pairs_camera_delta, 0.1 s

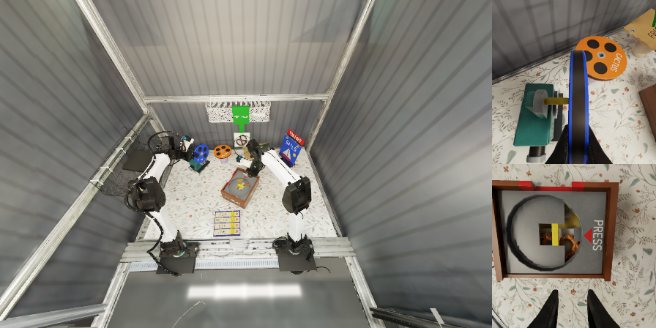R 30 61 860, -24 51 82, 46 -68 56, 30. L -339 -67 951, 49 -10 87, 83 34 -43, 14. Camera 901, -2 -63 -78

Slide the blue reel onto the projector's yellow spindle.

R: position x=+0 y=+0 z=+0 rotation rx=+0.0 ry=-0.1 rz=+0.0 grip=+1 | L: position x=-5 y=-4 z=+0 rotation rx=+0.7 ry=-1.1 rz=-0.5 grip=-14
